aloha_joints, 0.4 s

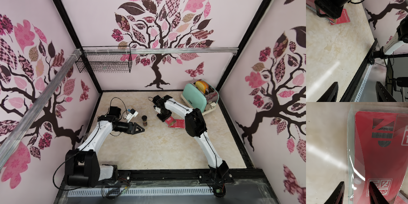R joints 36 144 126 -74 5 -2, 399 -32 32, 4 -8 -100, 62 -78 9, 37. L joints -5 76 53 -54 63 11, 225 138 198, 4 -89 -46, -42 -43 80, 57. Camera -129 64 881, 64 -1 -76, -2 -100 -1
[-0.090, 1.331, 0.925, -0.946, 1.105, 0.200, 0.62, 0.624, 2.505, 2.206, -1.286, 0.084, -0.031, 0.41]

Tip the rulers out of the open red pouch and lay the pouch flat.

[-0.090, 1.331, 0.925, -0.946, 1.105, 0.200, 0.61, 0.626, 2.508, 2.191, -1.275, 0.088, -0.016, 0.20]
